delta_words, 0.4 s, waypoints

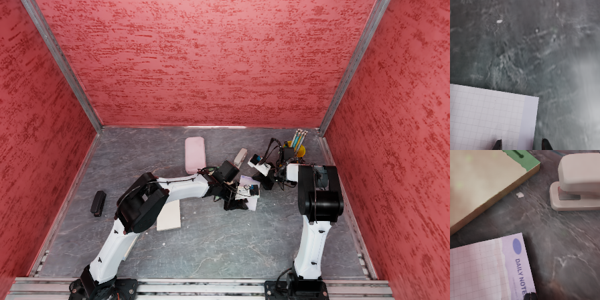R 145 859 550, -65 69 33, 45 0 89, 0. L 96 859 424, 67 74 -6, -8 0 -100, 25. Camera 884, 1 77 63, 100 -2 0

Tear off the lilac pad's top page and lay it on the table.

R right 5 down 10 near 6 tipnear 2 cw 1 tipright 2 L left 4 down 5 near 1 tipnear 1 tipleft 1 close 25
